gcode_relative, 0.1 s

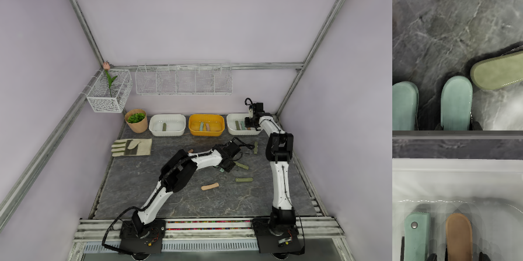R 635 -323 28, 55 -1 -83, -2 -100 0, 35. L 322 -124 14, 30 -30 -91, -72 -70 0, 23. Camera -124 70 875, 64 -1 -77, -2 -100 1

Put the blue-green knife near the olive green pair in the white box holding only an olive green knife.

T1 G91 G1 X-1.7 Y0.1 Z18.0 A0.0 B0.0 C0.0 S35.9
T2 G91 G1 X-0.7 Y3.9 Z11.9 A0.1 B0.0 C0.2 S0.0
